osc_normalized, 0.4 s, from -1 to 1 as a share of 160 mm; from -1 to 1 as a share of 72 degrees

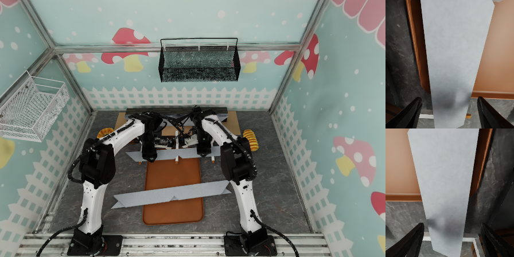R 424 -126 61, 3 0 -100, 99 10 3, 78. L 397 128 56, 1 2 -100, -99 -11 -1, 78. Camera -119 -75 894, 63 0 -78, 0 -100 0

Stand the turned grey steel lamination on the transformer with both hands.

[-0.004, 0.003, -0.003, 0.002, 0.004, 0.005, -0.68, 0.001, 0.001, -0.005, 0.001, 0.002, 0.000, -0.68]
